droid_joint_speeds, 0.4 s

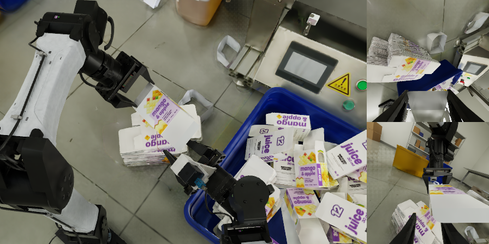R joints 43 94 41 56 -43 -24, 240 155 233, 8 100 4, 89 -9 44, 41. L joints 33 92 89 -80 32 -50, 305 308 213, 38 -39 -84, 89 -8 44, 63. Camera 59 -5 802, 37 28 -89, 61 -79 0

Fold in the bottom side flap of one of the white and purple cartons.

[-0.08, -0.24, 0.06, -0.46, -0.05, -0.05, 0.14, 0.00, 0.00, 0.00, 0.00, 0.00, 0.00, 0.37]
